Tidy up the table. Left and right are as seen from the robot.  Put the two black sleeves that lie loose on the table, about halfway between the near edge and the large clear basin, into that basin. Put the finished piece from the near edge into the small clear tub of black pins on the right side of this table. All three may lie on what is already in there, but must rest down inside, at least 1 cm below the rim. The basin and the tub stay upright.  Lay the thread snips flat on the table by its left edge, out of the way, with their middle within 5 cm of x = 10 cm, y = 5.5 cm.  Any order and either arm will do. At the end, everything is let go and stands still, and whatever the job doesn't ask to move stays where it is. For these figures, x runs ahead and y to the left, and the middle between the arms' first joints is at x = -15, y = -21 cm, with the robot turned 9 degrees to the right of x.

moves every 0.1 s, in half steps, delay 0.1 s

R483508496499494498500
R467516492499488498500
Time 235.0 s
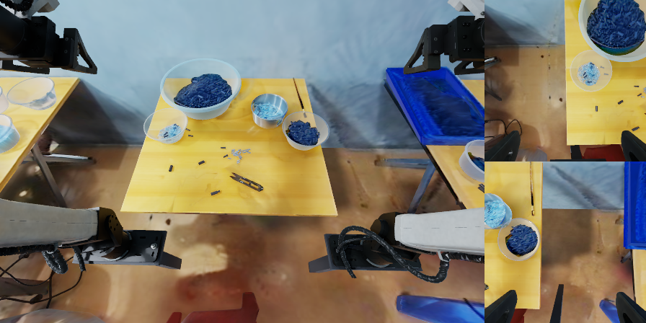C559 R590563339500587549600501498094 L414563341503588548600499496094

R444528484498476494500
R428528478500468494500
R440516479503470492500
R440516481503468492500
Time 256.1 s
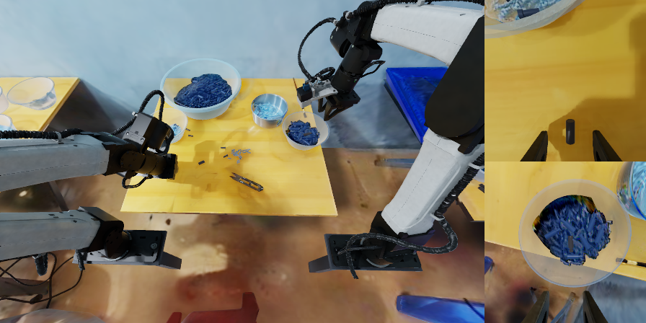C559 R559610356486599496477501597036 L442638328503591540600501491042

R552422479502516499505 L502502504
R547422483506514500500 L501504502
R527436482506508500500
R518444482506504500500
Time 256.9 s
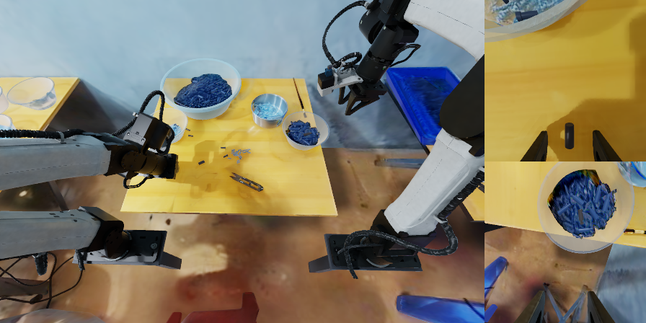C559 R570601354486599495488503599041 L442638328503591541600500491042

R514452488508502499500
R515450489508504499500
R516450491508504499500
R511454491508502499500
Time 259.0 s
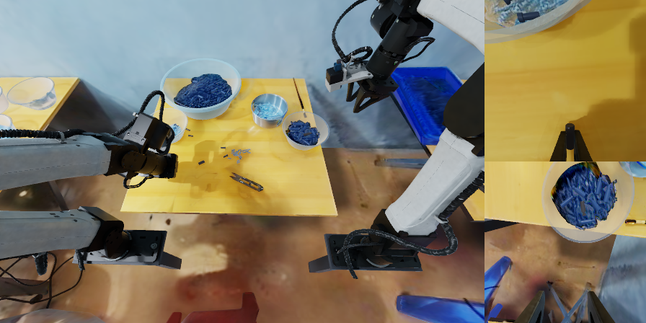C559 R572598353486599495491504600041 L442638328503591541600501492007

R502470495508500499500 L501500497497500499493
R501480497 L503500497499502498493
R501490497 L503480501
R502494499 L503460503
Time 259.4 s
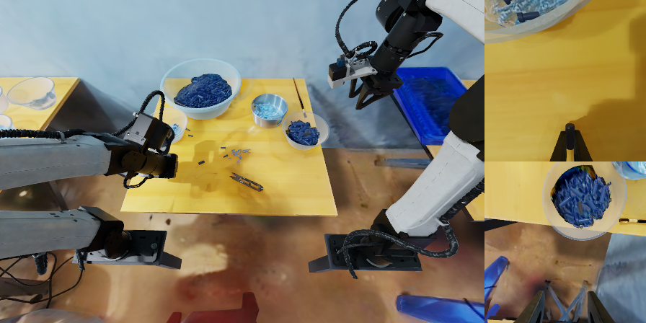C559 R572595353486599498491500600041 L442638328503591541600501492007

R502494499 L505418517
R502494499 L513376536499506498493
R502494499 L516356567501510497493
R502494499 L514366576496512500493
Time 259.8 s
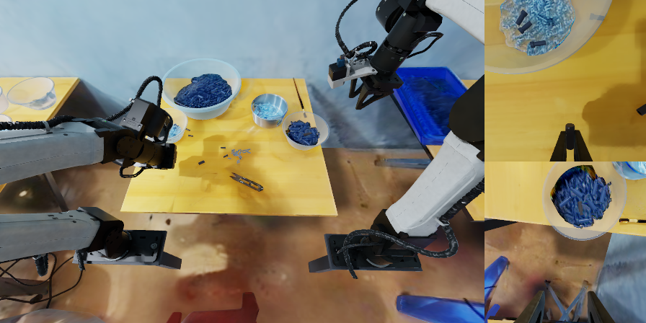C559 R572595353486599498491500600041 L444624336503590544600501492007

R502494499 L510410567488514503493
R502494499 L511446558484514502493
R502494499 L512460551486516502493
R502496499 L511466537489512500493
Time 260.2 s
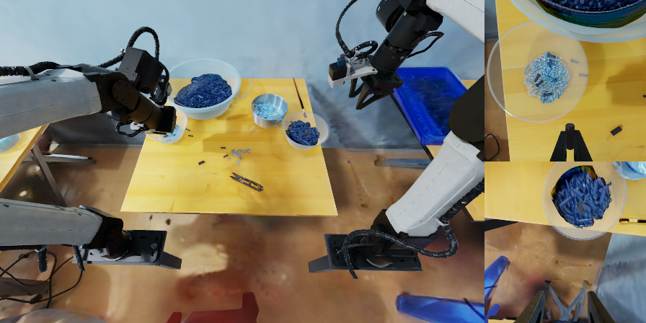C559 R572594352486599498491500600041 L445613349503591542599502488007

L513464549495512498493
L515468559495512498493
L517468577495512498493
L514472561497510497493
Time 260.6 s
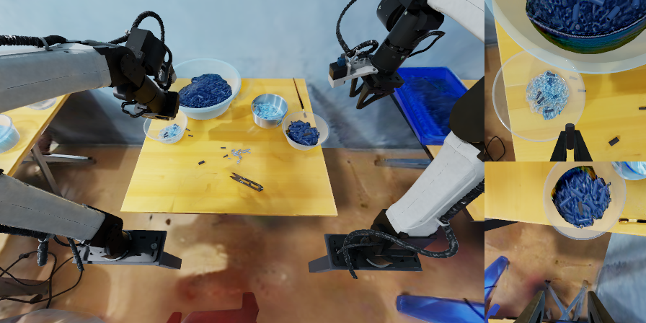C559 R572594352486599498491500600041 L447610360504592540599502485007

L516474560497510497493
L517478562495510498493
L517478579497512497493
L514482561497510497493
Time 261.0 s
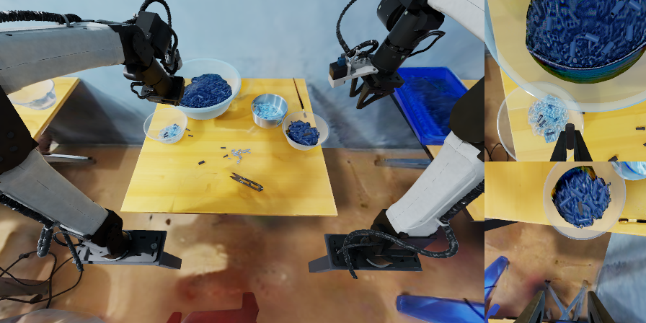C559 R572594352486599499491500600041 L449608372505592540598503482007

L513488557494510496493
L515492563494510496493
L517496579494512496493
L513498557495510498493
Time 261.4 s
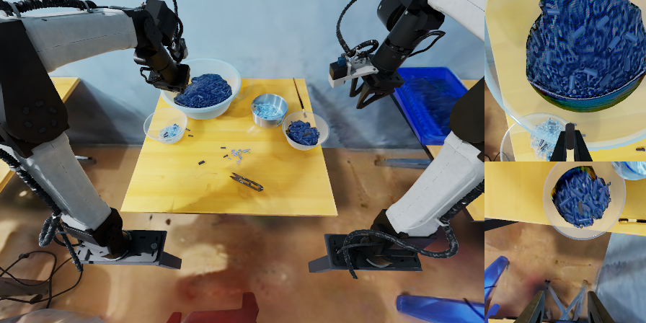C559 R572594352486599499491500600041 L451608384506592540598502480007

L512512549495510498493
L512520545494510496493
L513524553494510496493
L511524547494508496493
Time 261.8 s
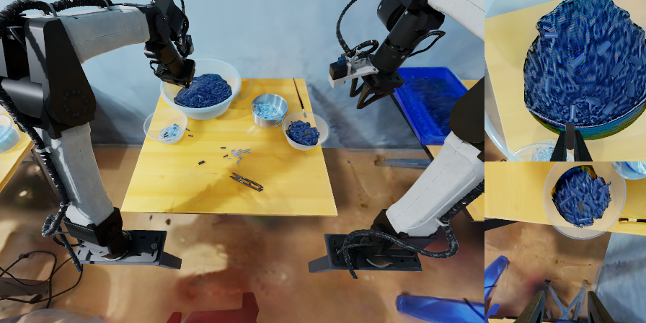C559 R572594352486599499491500600041 L453613394507592538597503477007

L508512529496508495493
L507508517496508495493
L505506513498508496493
L506510515498508496493
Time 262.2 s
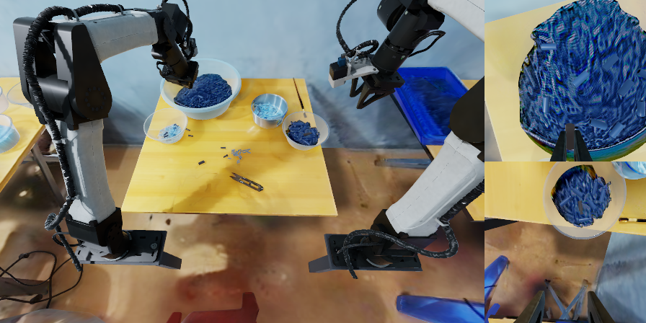C559 R573594352486599499491500600041 L453616397507593537597502475007

L506512515498508496493
L508510519500508496493
L506504521502506495493
L507500523504506494493
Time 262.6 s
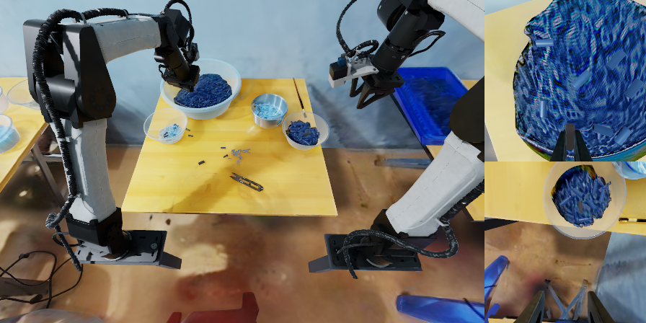C559 R573594352486599499491500600041 L453621397507594534596503473007

L509498527506506493493
L509496527506504493493
L508494525506504493493
L509490522506504493493
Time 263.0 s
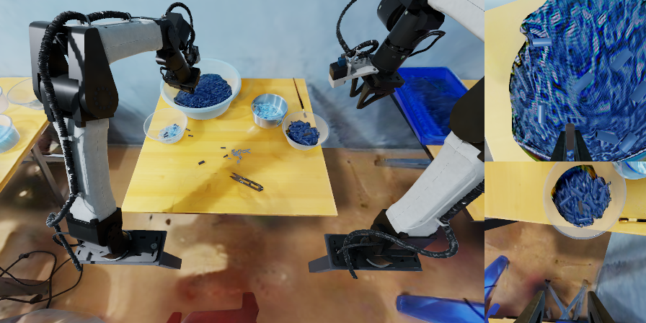C559 R573594352486599499491500600041 L453623398507594534596503473007

L509486522506504493493
L508484520506504493493
L508486520505504491493
L508486519503504492493
L508486519504504494493
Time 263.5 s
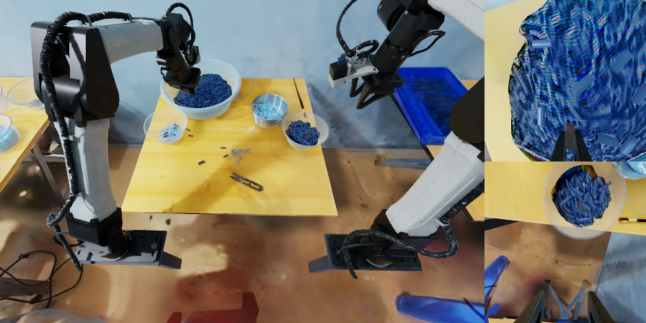C559 R573594352486599499491500600041 L453622398507594534596502473007

L508486519504504494493
L506488515504504494493
L506490515504504494493
L506490515504504494493
L506490515504504494493
L506490515504504494493
L506490515504504494493
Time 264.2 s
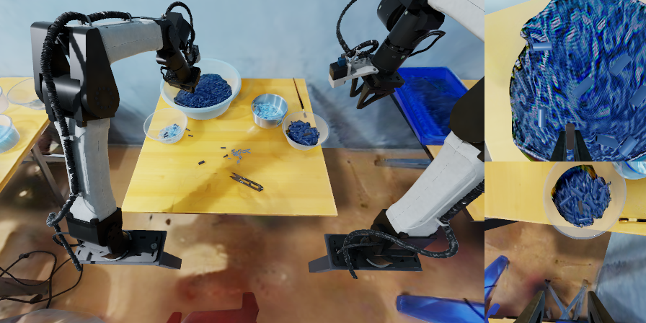C559 R573594352486599499491500600041 L453622399508594534596502472007

L506490515502502495493
L505492513
L504496505
hold
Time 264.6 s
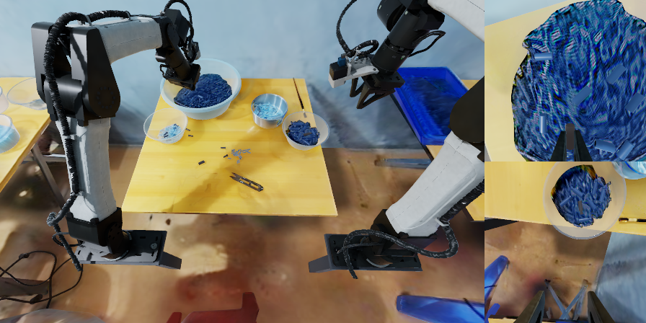C559 R573594352486599499491500600041 L454621401510593536596501472007

L501500497
L501502497
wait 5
L500500496
L500500494
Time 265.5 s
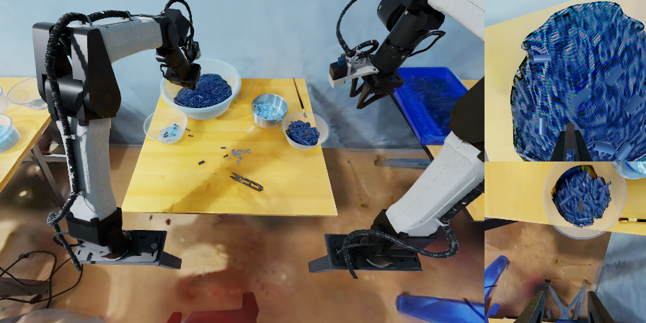C559 R573594352486599499491500600041 L454621401510593536596500472007

L500500494
L500502494
L500502494498500501514
L500502494498500501512
L500502494498500501509
L500502494
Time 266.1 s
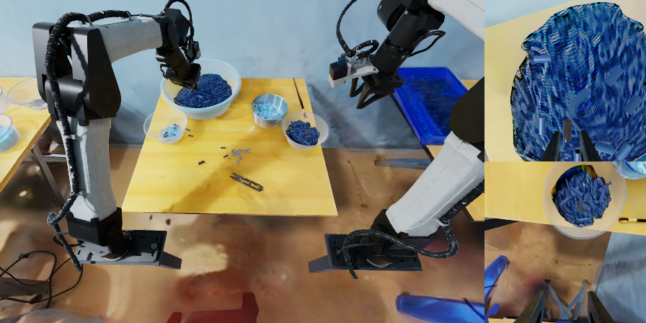C559 R573594352486599499491500600041 L454621401510593536596500472018

L500502494
L500502494
L499486487
L501470480498502501500
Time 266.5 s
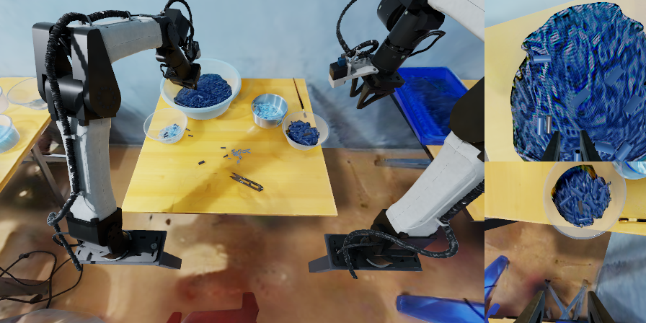C559 R573594352486599499491500600041 L454621401510593536596500472018

L506442452495514504500
L512412428493526505500
L515402410496532506506
L517400400498534505506
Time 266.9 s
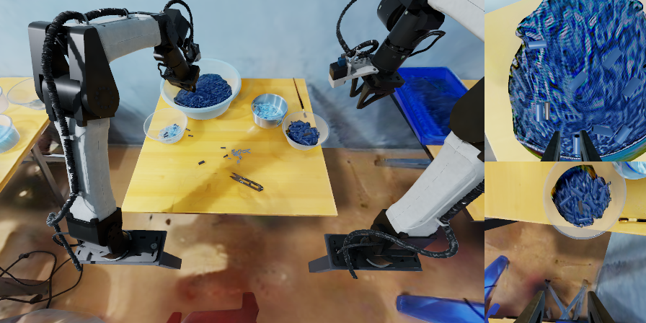C559 R573594352486599499491500600041 L454617395510595531594501465020

L521422392497534503500
L520454386492534506506
L518478385490534506506
L517484387490532506500
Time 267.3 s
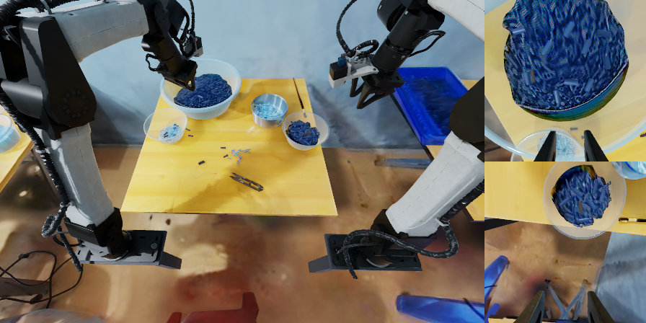C559 R573594352486599499491500600041 L457608381513595527587503451029

L517484389492532506507
L518482391495532504507
L516484392495532504500
L517492394495532504506
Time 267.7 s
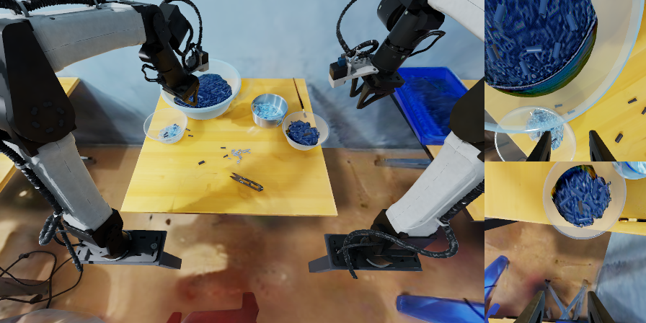C559 R573594352486599499491500600041 L459609366513597521578503438035

L516500396495532504506
L514506397495532504500
L514516401495532504500
L513522406495532504500
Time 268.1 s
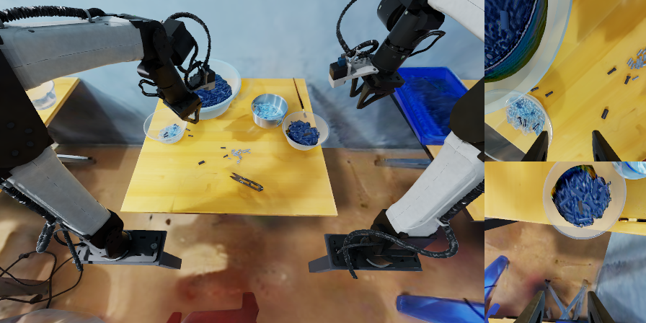C559 R573594352486599499491500600041 L462611351513598514567502426041

L513528415496530502500
L513540432498530501500
L513544447502528499500
L515542462504524498500
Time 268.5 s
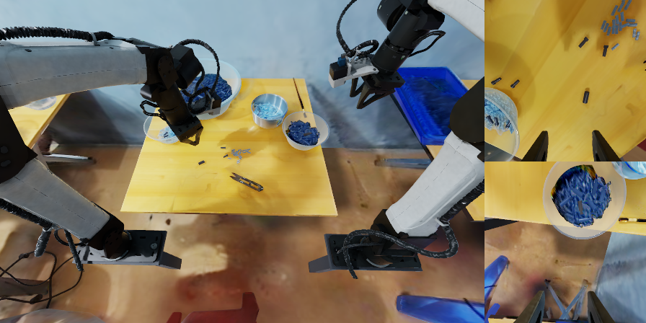C559 R573594352486599499491500600041 L462620338510599506556499417041

L514534471505522496500
L513514484507514495500
L510512492507510495500
L508512493507506495500
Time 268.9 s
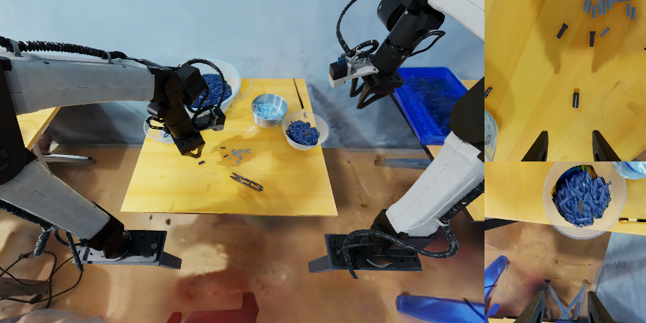C559 R573594352486599499491500600041 L463625335510599505549499413041

L506518489505506496500
L505518487503504497500
L507516491503504497500
L505516491
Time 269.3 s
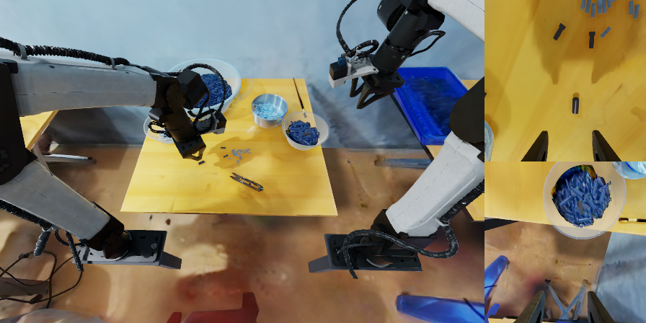C559 R573594352486599499491500600041 L464628335511599506549500413041

L504518490
L504522488
L504516488
L504512488
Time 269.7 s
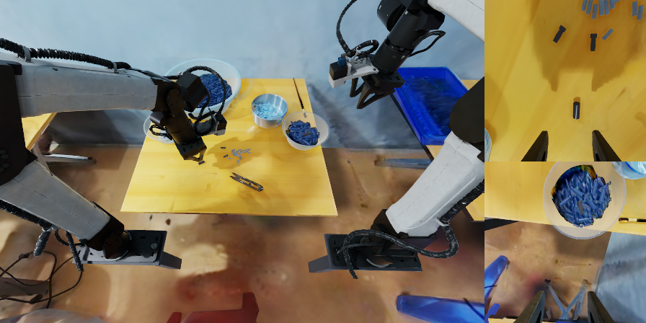C559 R573594352486599499491500600041 L464630335512599507548501412041

L504510488
L501510487
L500510485
L500512485
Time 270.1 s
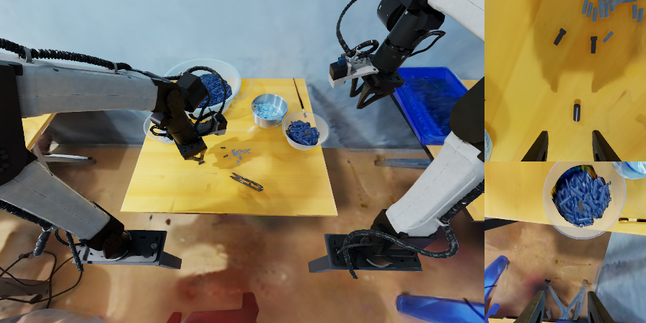C559 R573594352486599499491500600041 L464630336512599508548501412041

L500512485
L500510485
L500510485
L500510485
L500510485
L500510485
L499508487
L501504491
hold
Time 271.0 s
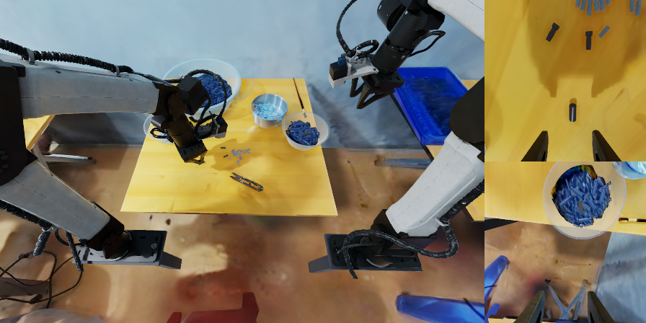C559 R573594352486599499491500600041 L464631334512599507547500412041

hold
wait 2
L502510499
L504520500
L506526500
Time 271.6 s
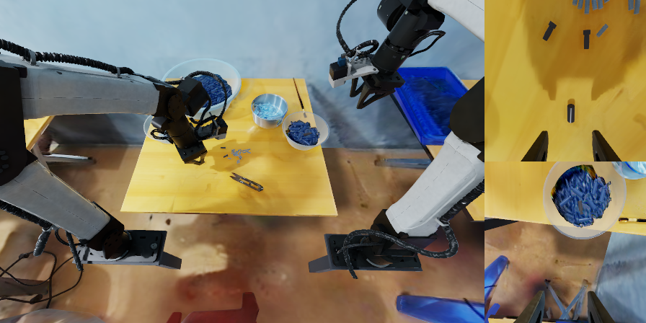C559 R573594352486599499491500600041 L464632333512599507547500412041

L505520502
L505518502
L504518505
L503518503
